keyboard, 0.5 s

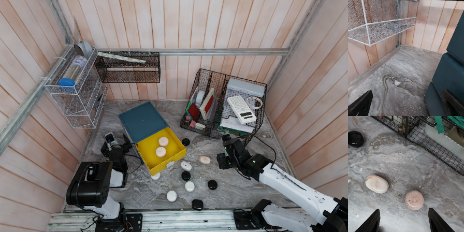R 247 775 369, -10 82 57, 98 -2 20, 66. L -312 778 468, -40 15 90, 91 -7 41, 97. Camera 888, 0 78 63, 100 0 0

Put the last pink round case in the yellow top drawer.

R> d27 f29 s14 k1 e1 l1
